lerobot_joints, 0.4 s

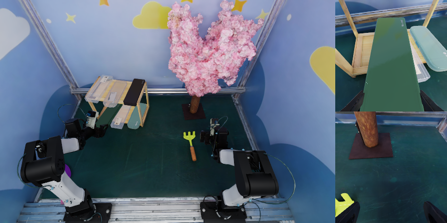R joints 1 87 26 29 3 -1, 380 -307 75, 84 -5 -54, -2 -100 5, 92. L joints 15 100 41 25 34 17, 430 325 95, 82 -35 -45, -37 -93 4, 69. Camera -127 -46 885, 63 -1 -77, -1 -100 1
{"right_j1.pos": 0.6, "right_j2.pos": 87.4, "right_j3.pos": 26.1, "right_j4.pos": 28.8, "right_j5.pos": 3.1, "right_j6.pos": -1.5, "right_grip.pos": 100, "left_j1.pos": 15.5, "left_j2.pos": 99.9, "left_j3.pos": 41.2, "left_j4.pos": 25.5, "left_j5.pos": 33.6, "left_j6.pos": 17.2, "left_grip.pos": 75}

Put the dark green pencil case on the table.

{"right_j1.pos": 0.6, "right_j2.pos": 87.4, "right_j3.pos": 26.1, "right_j4.pos": 28.8, "right_j5.pos": 3.1, "right_j6.pos": -1.5, "right_grip.pos": 100, "left_j1.pos": 20.1, "left_j2.pos": 86.3, "left_j3.pos": 39.5, "left_j4.pos": -0.9, "left_j5.pos": 45.7, "left_j6.pos": 36.8, "left_grip.pos": 31}
